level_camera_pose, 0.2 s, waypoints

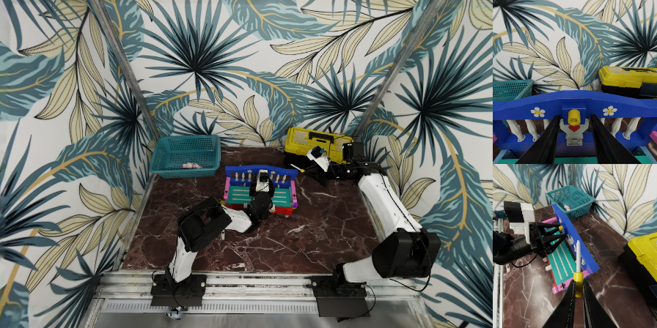R 257 631 474, -70 58 41, 51 1 86, 12. L 83 705 507, 5 -1 100, 100 0 -5, 45. Camera 893, 2 78 63, 100 -2 0
R564658368430558541551501586012 L521676377505499600600500495045

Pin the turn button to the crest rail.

R564658368430558541551501586000 L520676369505500600600501495049
